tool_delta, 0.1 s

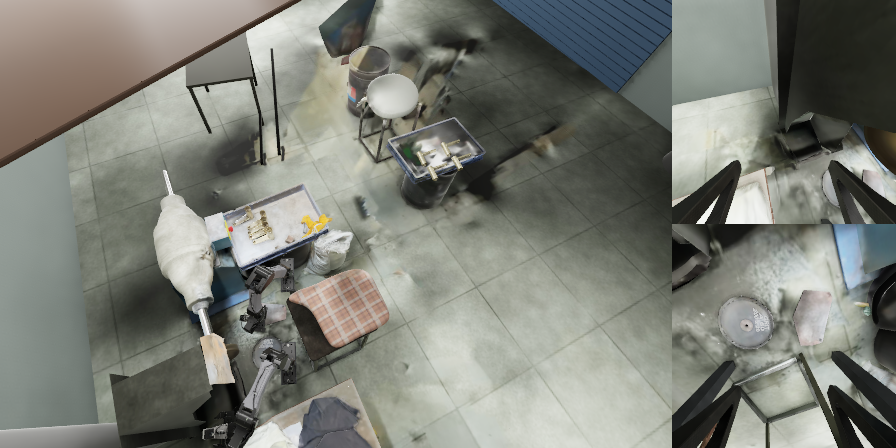R -443 2047 455, -9 99 4, 1 -4 100, 92. L -499 1656 -85, -83 55 -7, -11 -3 99, 92. Camera 1960, 0 88 48, 100 0 0

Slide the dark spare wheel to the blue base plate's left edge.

R488480521501496504500
